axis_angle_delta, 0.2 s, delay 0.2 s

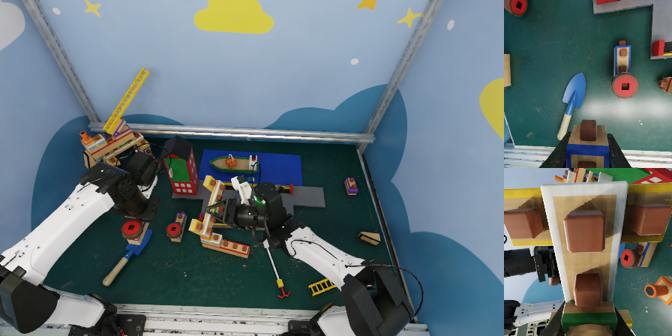R 264 24 219, 21 94 -27, 22 -32 -92, 31. L 262 221 195, 22 8 -97, -10 -99 -10, 31. Camera -115 -76 901, 62 -1 -78, 3 -100 3

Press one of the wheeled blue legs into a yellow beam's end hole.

right position: -0.5 1.4 -0.3; rotation: -0.40 0.00 0.92 4.9; gripper: 0.0
left position: -0.6 2.4 0.3; rotation: -0.66 -0.19 0.73 8.7; gripper: 0.0
